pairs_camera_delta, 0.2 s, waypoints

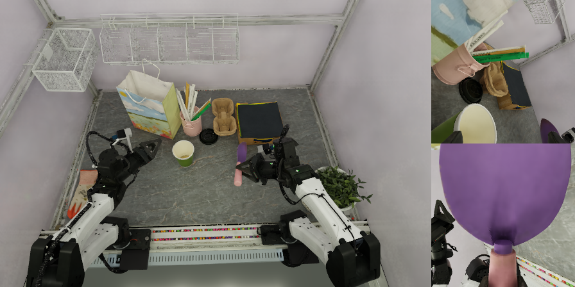R 90 91 862, -80 5 59, 45 70 55, 21. L -221 1 877, 59 -60 54, 52 -23 -82, 65. Camera 955, 0 -53 -85

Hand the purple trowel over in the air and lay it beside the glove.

R: position x=-40 y=-57 z=-21 rotation rx=+11.4 ry=-15.0 rz=+4.4 grip=-21 | L: position x=+54 y=+13 z=-25 rotation rx=-3.7 ry=+18.1 rz=+6.4 grip=-1
